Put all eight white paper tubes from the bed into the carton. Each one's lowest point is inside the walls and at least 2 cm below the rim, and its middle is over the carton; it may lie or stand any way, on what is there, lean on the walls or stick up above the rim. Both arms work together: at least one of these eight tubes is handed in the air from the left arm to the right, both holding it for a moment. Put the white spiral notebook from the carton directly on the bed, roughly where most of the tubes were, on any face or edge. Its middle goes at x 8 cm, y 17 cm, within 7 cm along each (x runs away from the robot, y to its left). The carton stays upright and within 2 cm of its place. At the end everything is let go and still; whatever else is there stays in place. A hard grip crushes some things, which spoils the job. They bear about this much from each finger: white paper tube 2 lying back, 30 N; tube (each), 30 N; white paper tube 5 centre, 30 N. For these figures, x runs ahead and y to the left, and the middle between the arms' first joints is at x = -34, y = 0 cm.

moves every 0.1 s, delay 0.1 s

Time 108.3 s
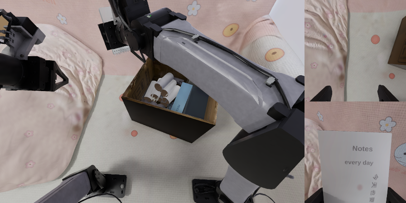C560 R468566353456547577588506546078 L432567306504587550600498495062

R459549471481489489500
R467553470480490488500
R472554470480491488500
R477554472481492488500
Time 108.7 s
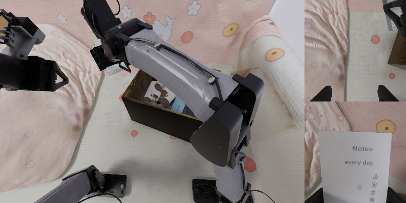C560 R459586347462569561585501552078 L432567306504587550600498495062

R480556473481492488500
R484558474482493489500
R487560476483493490500
R491561478484494491500
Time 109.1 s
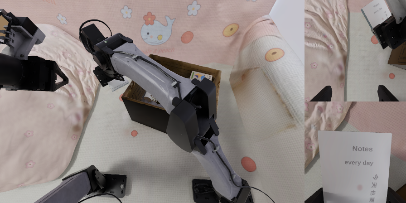C560 R457607342475585546583495555078 L432567306504587550600498495062

R491559481486494493500
R491547484489495496500
R490536487491495498500
R490527488493495500500
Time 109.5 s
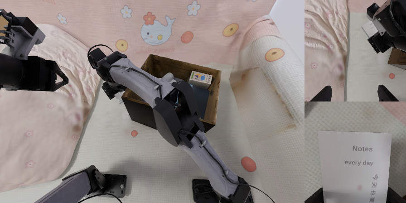C560 R459628339487593534582491557078 L432567306504587550600498495062

R491524488493495501500
R491518489494495502500
R491516490494495502500
R489513492495495503500
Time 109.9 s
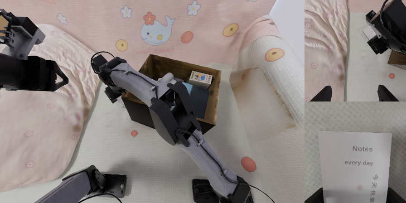C560 R460634337490595530581490557078 L432567306504587550600498495062

R488509493496496504500
R487505493496496504500
R487503493497496505500
R487503494497496505500
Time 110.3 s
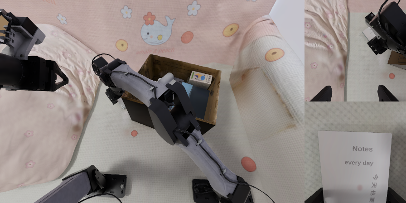C560 R461636337491595529581490558078 L432567306504587550600498495062

R487502494497496505500
R488501495498497504500
R490501497499497504500
R492499499500498503500
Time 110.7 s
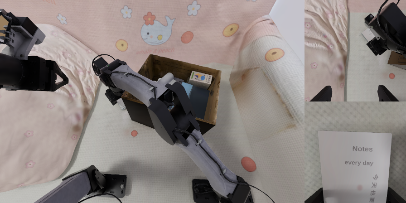C560 R460637335489596526580493560078 L432567306504587550600498495062

R493498500
R496498499
R498498499
R499498500
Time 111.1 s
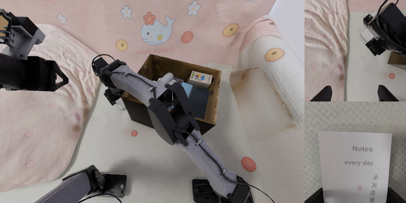C560 R458637335486596526579495561078 L432567306504587550600498495062

hold
hold
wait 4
R501499501500500500514
R500499500500500500513
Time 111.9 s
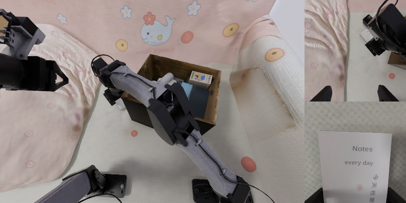C560 R458637335486596526579495561080 L432567306504587550600498495062

R500499500500500500508
hold
hold
hold
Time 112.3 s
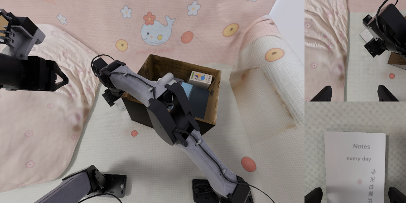C560 R458637335486596526579495561090 L432567306504587550600498495062

R501489500
R501480500
R506463496501500500500
R513454489501500500500
R518441484500500500500
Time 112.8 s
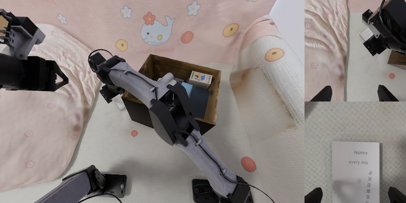C560 R456632336483595528579496561090 L432567306504587550600498495062

R519421482501500501500
R516411485505500505500
R515411486506500507500
R515430486505500505500
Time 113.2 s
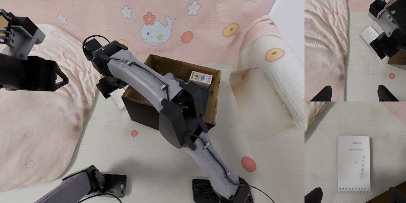C560 R459613334481593531579497561090 L432567306504587550600498495062

R512449488503500503500
R509472491
R508484492
R508489492
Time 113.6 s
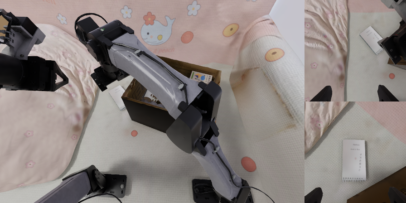C560 R461600332476591535579498561090 L432567306504587550600498495062

R507489493
R506489494
R505488494
R505488495
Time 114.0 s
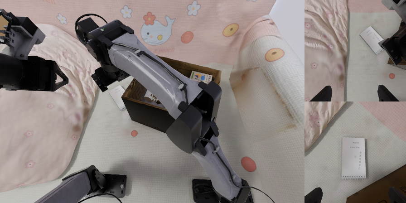C560 R461600332477591534579497561090 L432567306504587550600498495062

R504489496
R502491497
R501495499
R500502499
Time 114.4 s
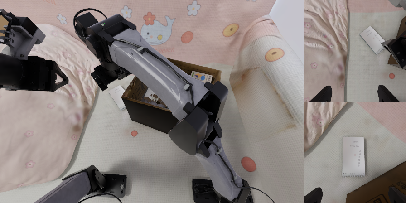C560 R462596331476591535579498561090 L432567306504587550600498495062

R500506500
R500506500
R500506501
R500506501
R500506501
R500506501
R500506501
R500506501
R500505501
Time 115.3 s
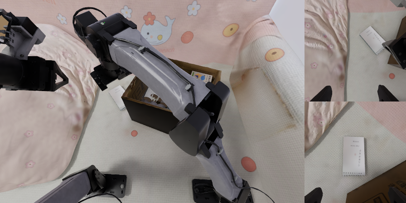C560 R463596330476591534579498561090 L432567306504587550600498495062

R499504501
R499503501
R499502501
R499502501
R499502501
R499502501
R499502501
R499502501
R499502501
R499502501
R499502501
R499502501
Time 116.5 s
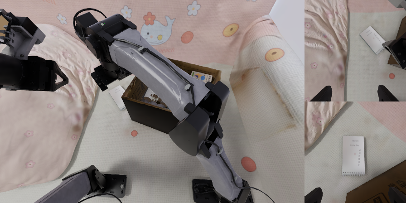C560 R463597330477591534579497561090 L432567306504587550600498495062

hold
hold
hold
hold
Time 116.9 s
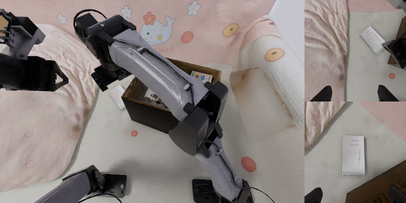C560 R463597330477591534579497561090 L432567306504587550600498495062

done
